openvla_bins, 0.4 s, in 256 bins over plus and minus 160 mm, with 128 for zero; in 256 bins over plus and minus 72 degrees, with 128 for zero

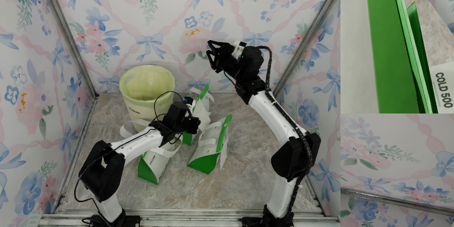R 158 -259 762, -57 -70 43, 5 49 87, 46. L 122 39 860, 68 -8 73, 73 11 -67, 0. Camera 899, 0 -64 -77

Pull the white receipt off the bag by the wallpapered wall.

128 128 128 128 128 128 129 124 122 100 144 116 141 0
